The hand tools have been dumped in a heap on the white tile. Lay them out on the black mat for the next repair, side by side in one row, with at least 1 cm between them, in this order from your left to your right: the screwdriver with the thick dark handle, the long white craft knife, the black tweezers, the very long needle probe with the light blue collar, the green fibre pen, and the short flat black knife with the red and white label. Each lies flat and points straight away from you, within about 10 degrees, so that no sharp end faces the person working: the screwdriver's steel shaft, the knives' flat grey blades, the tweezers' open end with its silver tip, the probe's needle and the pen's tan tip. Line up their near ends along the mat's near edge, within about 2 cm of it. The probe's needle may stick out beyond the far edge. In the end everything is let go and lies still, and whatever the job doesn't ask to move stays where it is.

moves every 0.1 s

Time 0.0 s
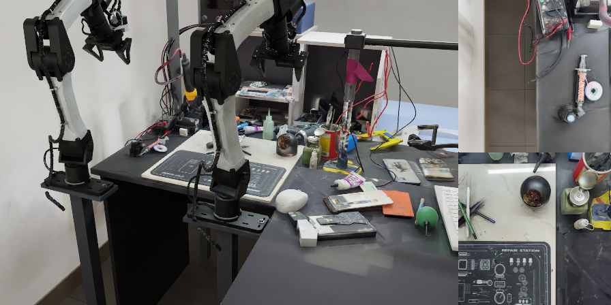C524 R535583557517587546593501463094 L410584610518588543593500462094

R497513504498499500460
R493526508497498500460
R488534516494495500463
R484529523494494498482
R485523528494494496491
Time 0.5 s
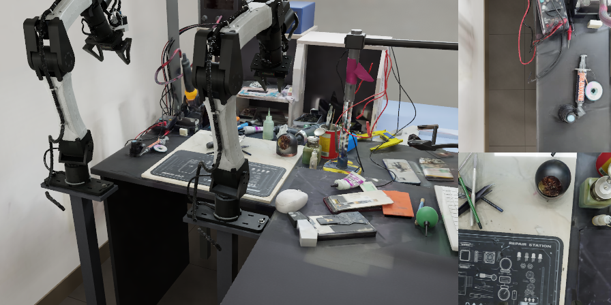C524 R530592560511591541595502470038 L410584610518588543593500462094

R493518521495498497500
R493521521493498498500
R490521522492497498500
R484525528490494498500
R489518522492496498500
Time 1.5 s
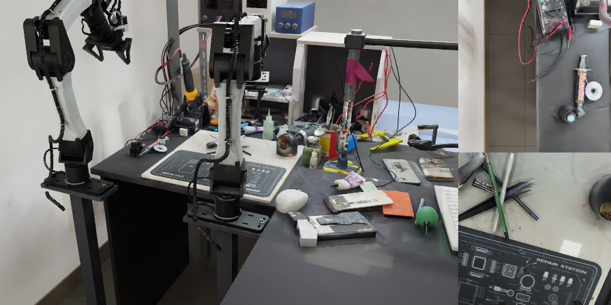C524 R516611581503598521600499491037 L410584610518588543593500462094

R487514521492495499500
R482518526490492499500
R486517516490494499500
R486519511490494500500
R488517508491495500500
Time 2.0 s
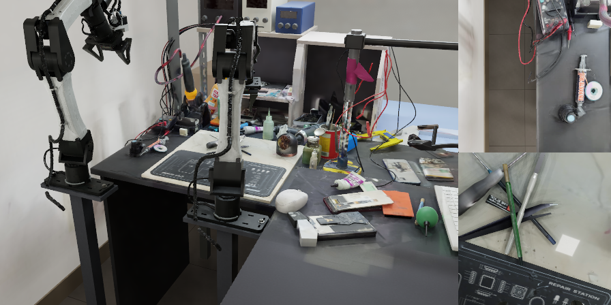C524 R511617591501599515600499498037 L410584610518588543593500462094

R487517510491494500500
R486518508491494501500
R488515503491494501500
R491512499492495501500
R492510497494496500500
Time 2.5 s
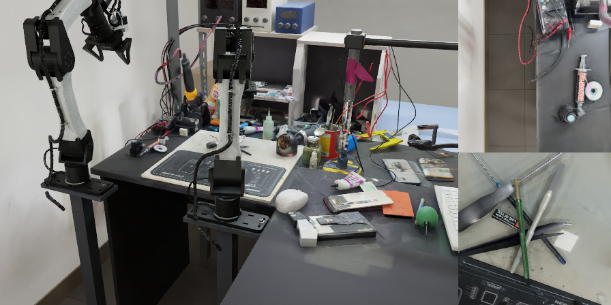C524 R508624597500599510600500503037 L410584610518588543593500462094

R492510495494496500500
R492510495494497500500
R493513496494497501500
R494515497494497501500
R494515497495497501500
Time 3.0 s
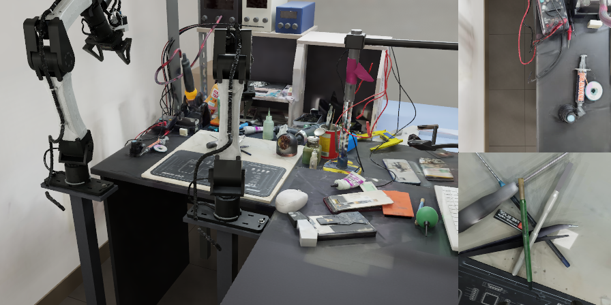C524 R507626597500600508600500505037 L410584610518588543593500462094

R494512496495497501500
R494510495495497500500
R495510495495498500500
R495510495495498500500
R495509495495498501500
R495509495496498501500
R495509495496498500500
R495509495496498500500
R495508495495498500500
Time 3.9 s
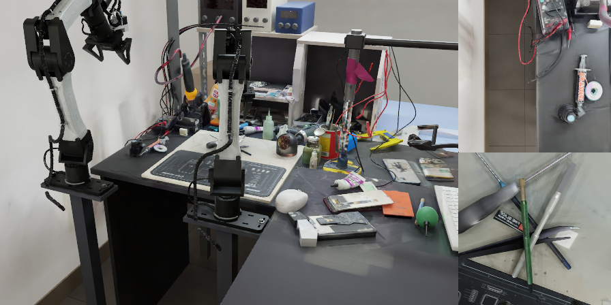C524 R506627597500600507600500505037 L410584610518588543593500462094

R495508495495498500500
R495508494495498501500
R496507495496498501500
R496507495496498501500
R496507495496498500500
R496507494496498500500
R496507494496498500500
R496507494496498500500
R496507494496498500500
R496507494496498501500
R496506495496498501500
R497505496497499500500
R497504497497499500500
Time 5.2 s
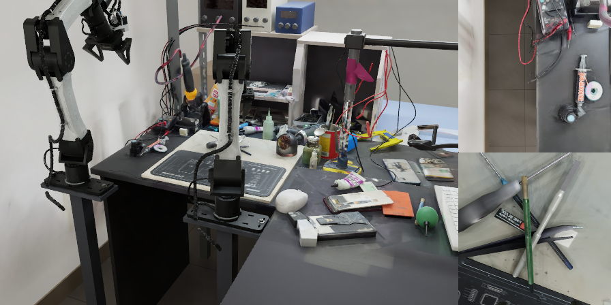C524 R506628597500600506600500507037 L410584610518588543593500462094

R498504497
R498504497
R498504498
R498504498
R497516488495499503490
R496528479492498506490
R496529478492498507495
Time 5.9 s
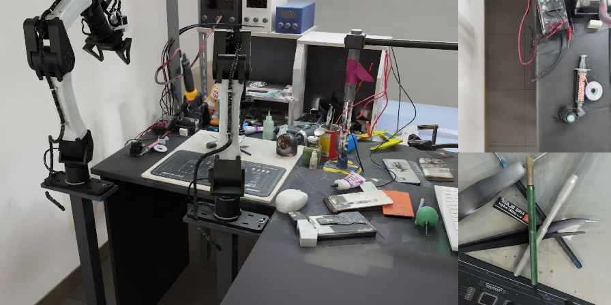C524 R505635592498600499600503508028 L410584610518588543593500462094

R497523483495499507500
R497518490499499507500
R499517490499500506500
R499512492500500505500
R500508498502500504500
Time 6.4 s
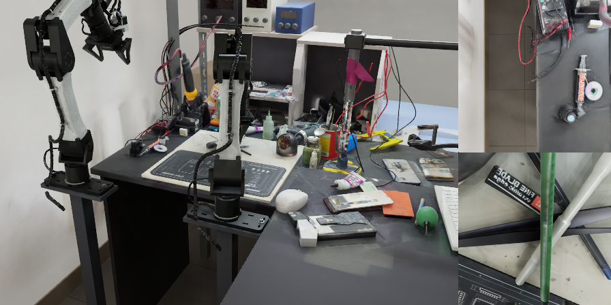C524 R503644587492599492599509510028 L410584610518588543593500462094

R500506501502500503500
R501505501502501503500
R501505501
R501507499
R501507499
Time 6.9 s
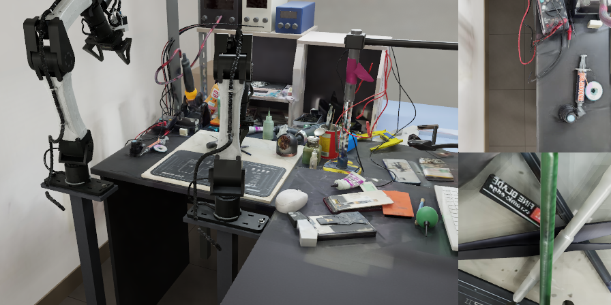C524 R503647587491599494599509510028 L410584610518588543593500462094

R500506499
R501506498
R501506498
R500505497
R500503497
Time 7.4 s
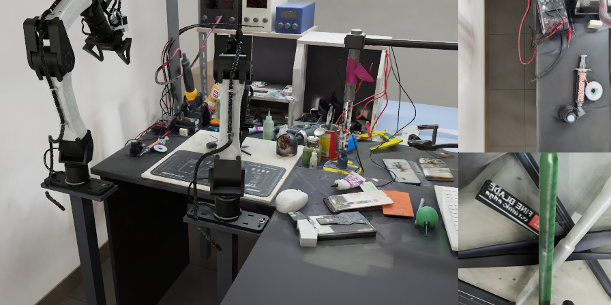C524 R503649588491600496599509510028 L410584610518588543593500462094

R500503497
R500503496
R500503496
R500502496
R500502496
R500502496
R500502496
R500502496
R500502496
R501502496
R501502496
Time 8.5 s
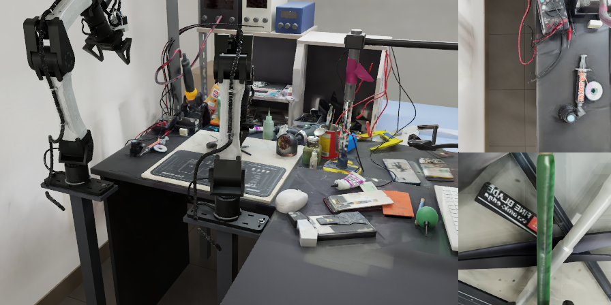C524 R503649588490599496599510510028 L410584610518588543593500462094

R500502496
R499502496
R499502496
R499502496
R499502496
R500502496
R500501497
R500500497
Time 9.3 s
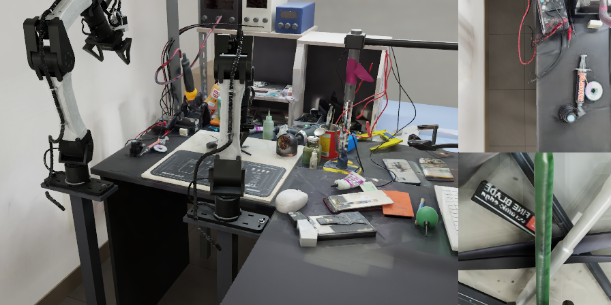C524 R504650587489599495599511509028 L410584610518588543593500462094

R500500497
R500500497
R500500498
R500499498
R500499498
R500499498499500500494
R500499498499500500494
R500499498499500500488
R500499498499500500488
R500499498499500500490
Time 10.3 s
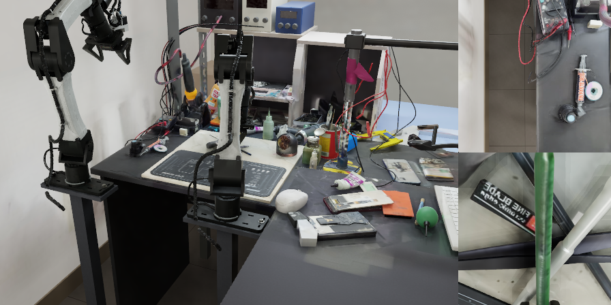C524 R504650587489599495599511509011 L410584610518588543593500462094

R500499498499500500493
R500499499499500500494
R500499499500500500495
R500499500500500500495
R500499500500500500495
R500499500500500500504
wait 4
R500488500
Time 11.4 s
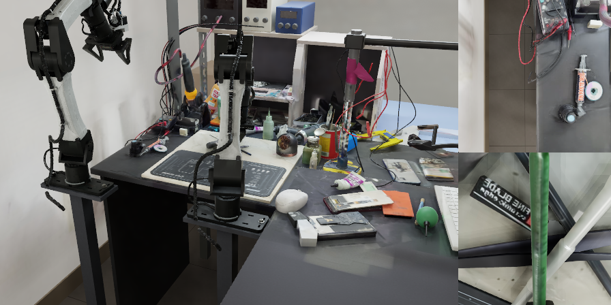C524 R503650587489599494599511509006 L410584610518588543593500462094

R500477500
R498471487500503498500
R496468477502507497500
R495468469503509497500
R495471462504513495500
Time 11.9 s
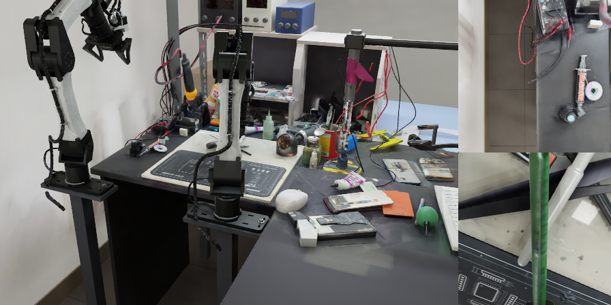C524 R503644579489599491599511504006 L410584610518588543593500462094

R493478461505515494500
R492486458504516494500
R493491461505516493500
R495493465507517492500
R496494467508518492500
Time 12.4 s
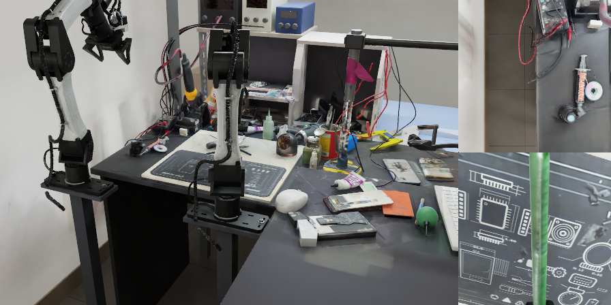C524 R498641558490599489599509487006 L410584610518588543593500462094

R497497470509518491500
R497500471510518491500
R498502474510518491500
R499508481509515492500
R501513490509513493500
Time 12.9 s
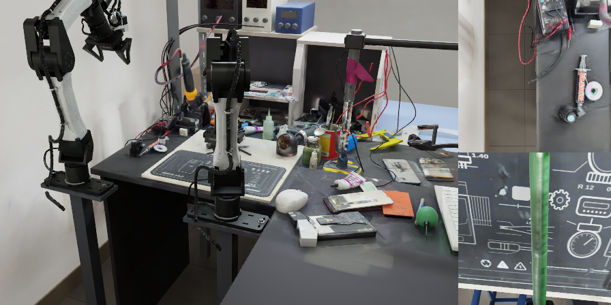C524 R494643541494599491595503470006 L410584610518588543593500462094

R502516496509511493500
R503514501510509494500
R504510509511506494500
R505508515511504495500
R505508517511503495500
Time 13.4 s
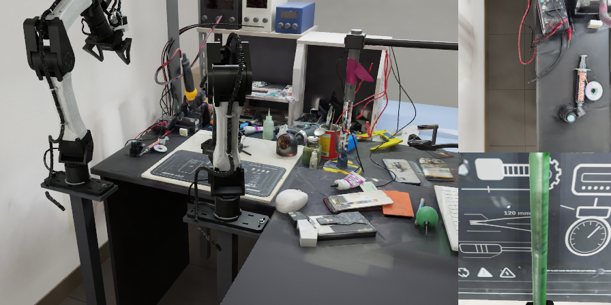C524 R494649537495599491593501463006 L410584610518588543593500462094

R505508516510502495500
R505508515509502495500
R505508514508501495500
R505509514508501496500
R505508513507501496500
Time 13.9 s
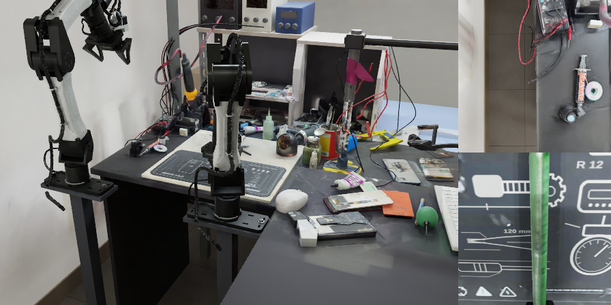C524 R494651538495600494593502463006 L410584610518588543593500462094

R505505513507501496500
R505503513507501496500
R505502512506501495500
R505502510506501495500
R505501510506501495500
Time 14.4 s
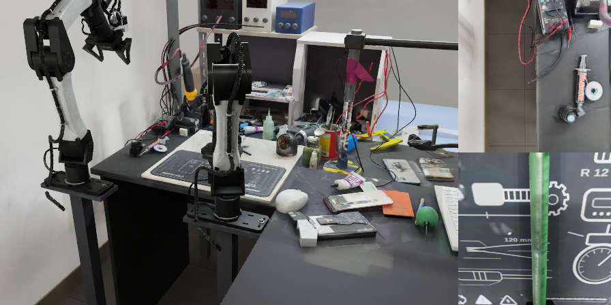C524 R493652538495600494593502463006 L410584610518588543593500462094

R505501510506501496500
R505501510506501496500
R505501510506501496500
R505501510506501496500
R505501510506501496500
R504500509506501496500
R503499507504501497500
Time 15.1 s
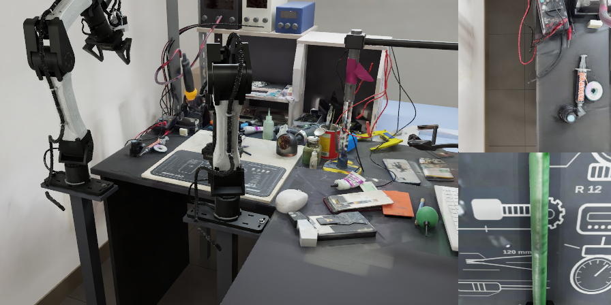C524 R494653540497600496593501462006 L410584610518588543593500462094

R502499505503500498500
R502499504503500498500
R502499504503500498500
R502499504503500498500
R502498504503500499500
R502498504
R502499503
R502499504503500499500
R502499504503500499500
R502498503
R502499503
R502499503
R502499503
R501498502502500499526
R501497502502500499526
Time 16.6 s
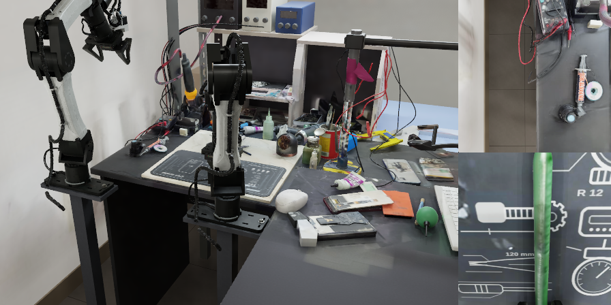C524 R494653540498600497593501462015 L410584610518588543593500462094

R501485501502500498516
R501473500
R503460513
R505451527
R508459535500500499500
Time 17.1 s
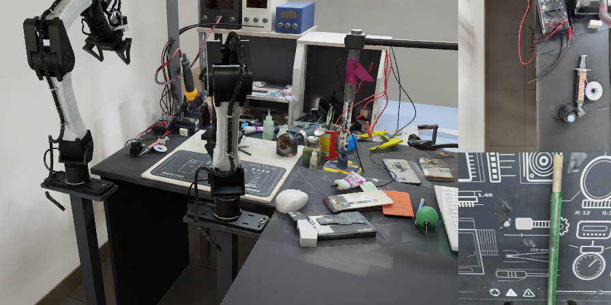C524 R494642548499600504592503462031 L410584610518588543593500462094

R510473532497500499500
R510484525495499499500
R510486528495499499500
R510485534497498499500
R510486534
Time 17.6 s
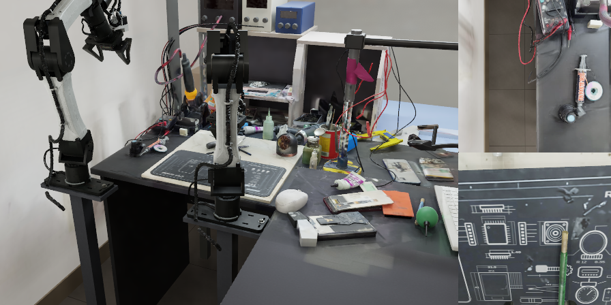C524 R497637562499600503592502460031 L410584610518588543593500462094

R510487535
R511487535498498499500
R510488534
R511490534
R511490534497499499500
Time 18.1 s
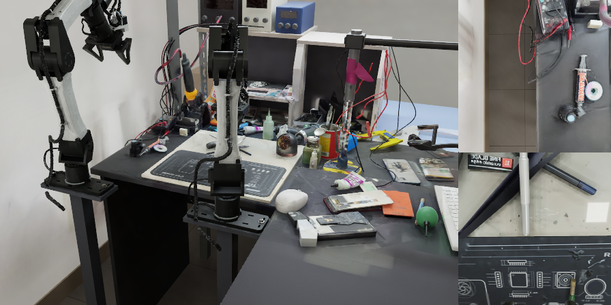C524 R500633578500600505592502461031 L410584610518588543593500462094

R511492533497499499500
R510493530497499499500
R509494524496499500500
R508495520496499500500
R508497515496499500500
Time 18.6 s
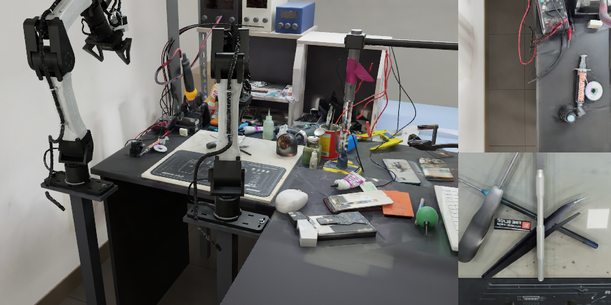C524 R503630594501600507592502460031 L410584610518588543593500462094

R506498510496498500500
R506499507496498500500
R505500506496498500500
R505500506496499500500
R505501506496499500500
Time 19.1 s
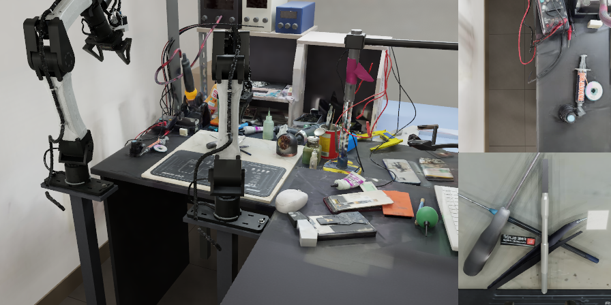C524 R504630599501600507592502461031 L410584610518588543593500462094

R506501505496499500500
R506501505496499500500
R505501502496499500500
R504501500497499500500
R503501497496499500500
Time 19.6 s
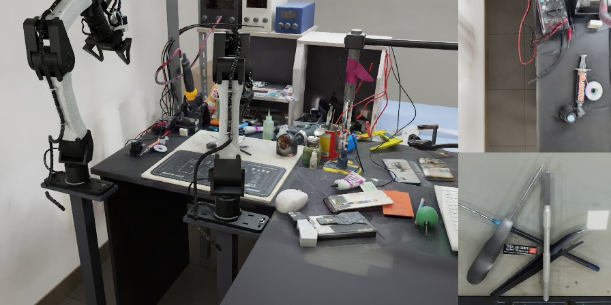C524 R505630602501600507592502460031 L410584610518588543593500462094

R503501497497499500500
R503501497497499500500
R503501498497499500500
R504501498497499500500
R504501498497499500500
R503501498497499500500
R503501498497499500500
R504501498497499500500
R504501498497499500500
R504501498497499500500
R503501498497499500500
R504501498497499500500
R503501498497499500500
R502500498
R502500498
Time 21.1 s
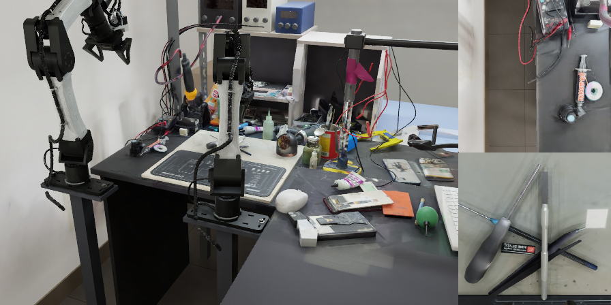C524 R505630601501600506592502461031 L410584610518588543593500462094

R502501498
R502501498
R502501498
R502501498
R502501498
R502501498
R502501498
R502501499
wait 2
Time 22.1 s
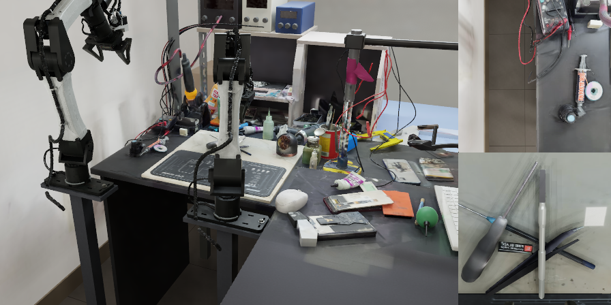C524 R506631601501600504592501461031 L410584610518588543593500462094

hold
hold
hold
hold
hold
R503513506
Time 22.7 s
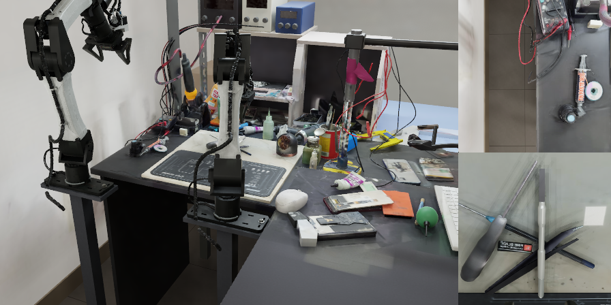C524 R506630601501600503592501461031 L410584610518588543593500462094

R506527512
R507530514
R506534516
R505532515
R503531513
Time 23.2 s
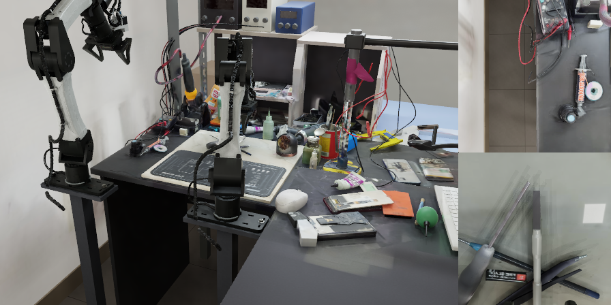C524 R508640604501600501592500461031 L410584610518588543593500462094

R503527511502500500500
R502524509
R501521507
R500519505
R499518504
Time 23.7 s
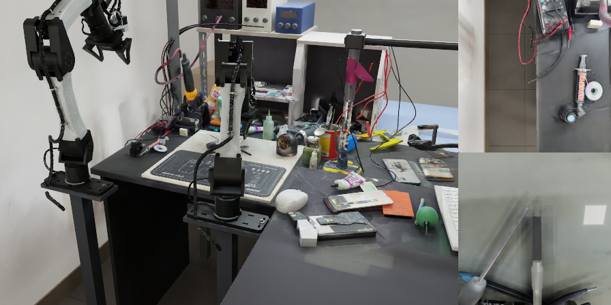C524 R509646606501600501592500461031 L410584610518588543593500462094

R500515503
R500515503
R499516503
R499515503
R499515502
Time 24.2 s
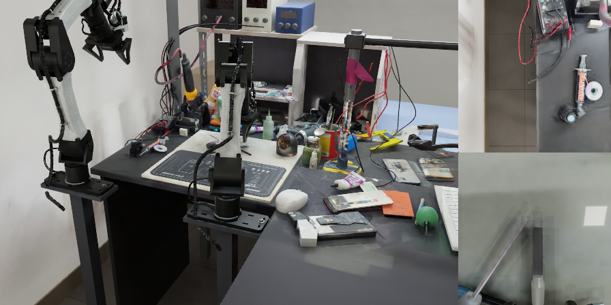C524 R509649606501600501592500461031 L410584610518588543593500462094

R499514502
R499512501
R499510502
R499509502
R499509501
R499509501
R499509501
R499509501
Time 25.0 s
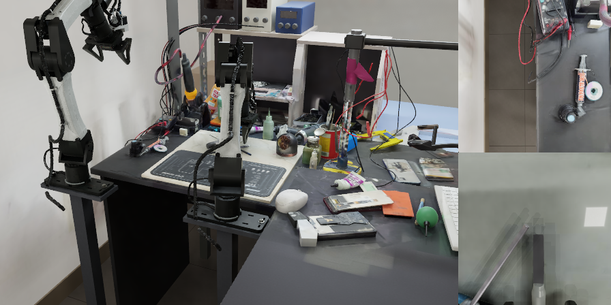C524 R509651606501600502592500461031 L410584610518588543593500462094

R499509501
R499506501
R499505501
R499505501
R499505501
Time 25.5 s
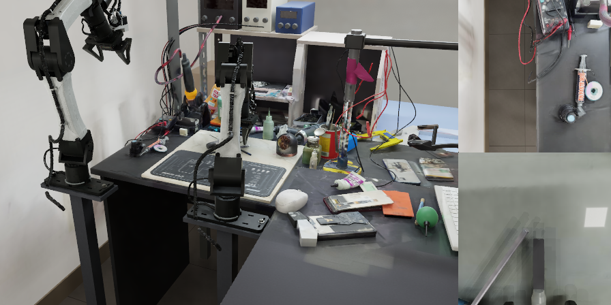C524 R509652606501600502592500461031 L410584610518588543593500462094

R499505500
R499505500
R499505500
R499504501
R499504501
R499503501
R499503501
R499503500
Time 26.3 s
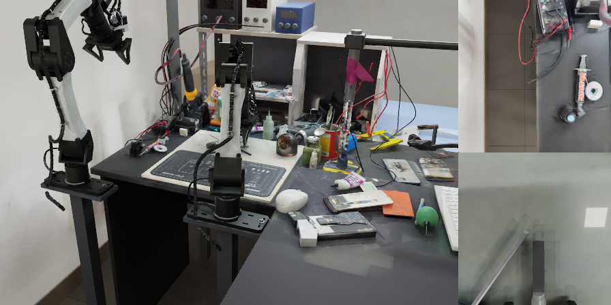C524 R509652606501600502592500461031 L410584610518588543593500462094

R499503500
hold
hold
hold
R499500500500500500469
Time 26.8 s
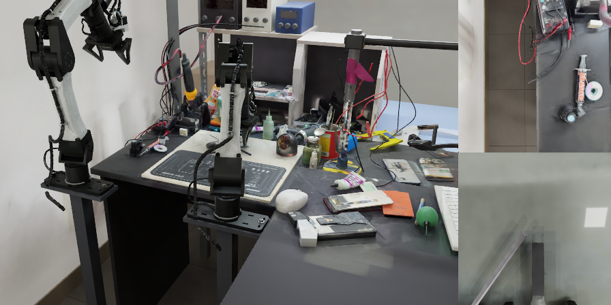C524 R509653606501600502592500461031 L410584610518588543593500462094

R500500500500500500469
R500500500500500500489
R500500500500500500494
R499500500500500500494
R500500500500500500494
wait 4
R499489500
R500478500
R492464492
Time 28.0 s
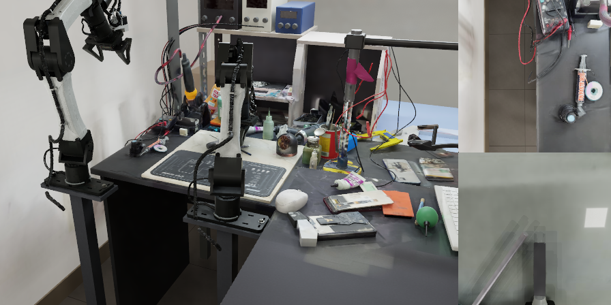C524 R509652606501600502592500461007 L410584610518588543593500462094

R484450484
R476452473501500500494
R468452467504500500494
R466458464504501499494
R467469464504502499494
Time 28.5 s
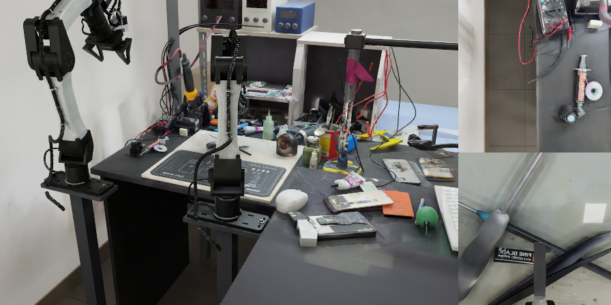C524 R499643596501600501593500464007 L410584610518588543593500462094

R469477467504503499494
R470482469505503499494
R470481473507503500494
R469481475508503500494
R470482476509503500494
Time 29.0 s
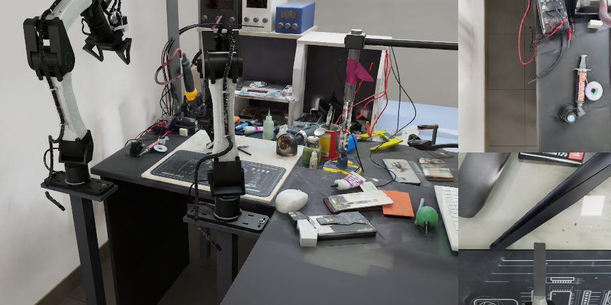C524 R489642582502600499593498465007 L410584610518588543593500462094

R469487476509503500494
R469491476508504500494
R470494477508504500494
R477500485508504501494
R484505492508505501494
